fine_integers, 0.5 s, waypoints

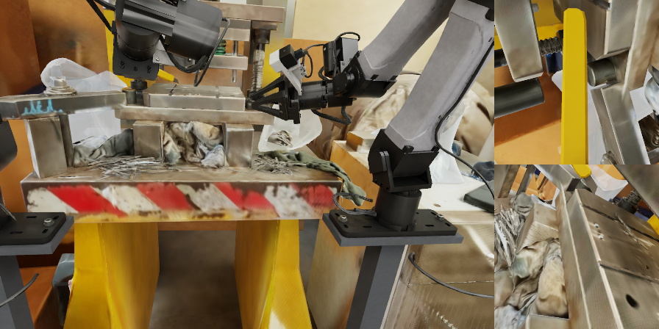R 251 -111 155, 30 94 -19, 84 -16 52, 22. L 189 125 227, 90 23 -37, -39 5 -92, 14. Camera -417 6 274, 92 -14 -37, -13 -99 6
25146,-11087,15464,-13098,-16868,-16533,2242,18856,12544,22745,-15029,13596,-7668,1403

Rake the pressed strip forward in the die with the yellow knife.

25149,-11087,15475,-13094,-16870,-16544,2154,25333,8641,21971,-15929,11612,-6717,0
